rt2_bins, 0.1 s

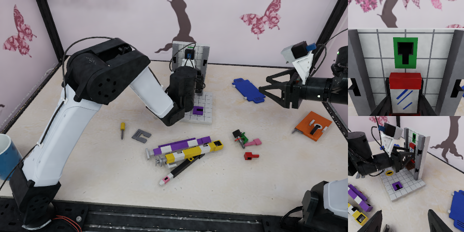R 319 -234 193, 52 79 -31, 84 -55 0, 59. L 481 -22 132, 100 -7 2, -7 -100 0, 39. Camera -193 5 543, 72 2 -69, 5 -100 3

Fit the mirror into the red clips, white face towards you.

0 128 128 128 128 128 128 94 128 128 128 128 128 128 255
